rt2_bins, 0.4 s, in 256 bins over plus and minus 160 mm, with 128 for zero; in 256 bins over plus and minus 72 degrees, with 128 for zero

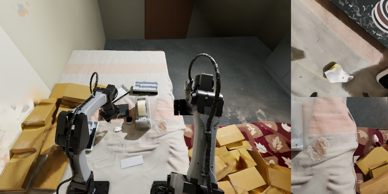R 276 -256 310, 49 -1 -87, 0 -100 2, 93. L 353 128 80, -1 -4 -100, 72 -70 2, 45. Camera -94 -64 849, 63 -1 -78, 0 -100 1

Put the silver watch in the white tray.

0 128 128 128 128 128 128 0 155 70 127 127 131 178 99
